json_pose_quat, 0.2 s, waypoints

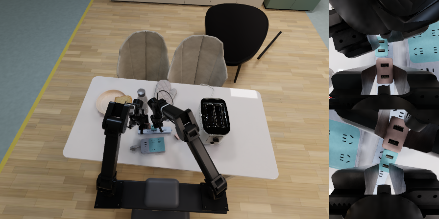R 402 58 86, -6 14 -99, 93 37 0, 17. L 398 107 89, 1 -38 -93, -100 -3 0, 26. Camera -93 8 1131, 51 -1 -86, 2 -100 2
{"right": {"position": [0.402, 0.058, 0.086], "rotation": [0.066, -0.560, -0.825, -0.042], "gripper": 0.017}, "left": {"position": [0.398, 0.107, 0.089], "rotation": [0.134, 0.705, -0.683, 0.138], "gripper": 0.026}}

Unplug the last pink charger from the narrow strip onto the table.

{"right": {"position": [0.398, 0.050, 0.073], "rotation": [0.058, -0.561, -0.825, -0.028], "gripper": 0.016}, "left": {"position": [0.400, 0.106, 0.090], "rotation": [0.134, 0.704, -0.684, 0.139], "gripper": 0.000}}
